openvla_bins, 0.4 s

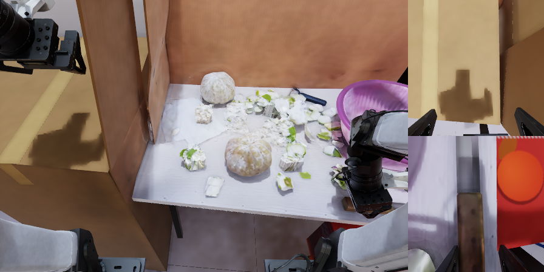R 384 164 565, 40 70 58, -12 67 -73, 50. L -268 -121 423, 0 20 98, 100 2 -1, 95. Camera 568, 0 -64 -76

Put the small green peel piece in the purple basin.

116 101 109 130 93 93 135 128 128 128 128 128 128 255
